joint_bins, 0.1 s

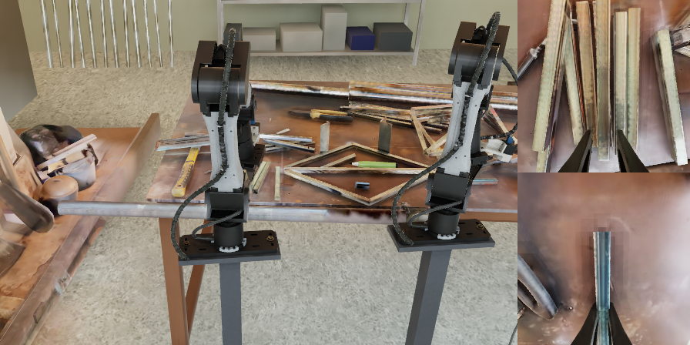R joints -30 93 48 -41 9 64, 215 -384 15, -3 -16 -99, -100 8 2, 12. L joints -10 77 35 -30 3 10, 253 176 32, 30 -11 -95, -36 -93 0, 28. Camera -933 259 710, 87 -8 -49, -10 -100 0

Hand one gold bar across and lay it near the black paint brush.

128 129 128 128 128 128 0 128 128 128 128 128 128 64
